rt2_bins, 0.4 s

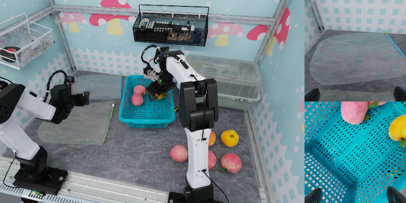R 403 -92 169, 19 29 -94, 82 -57 -1, 85. L 395 317 119, 94 15 -31, 15 -99 -1, 94. Camera -242 -194 744, 71 14 -69, 19 -98 0

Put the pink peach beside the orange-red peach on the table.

0 154 150 115 147 130 135 20 128 128 128 128 128 128 0
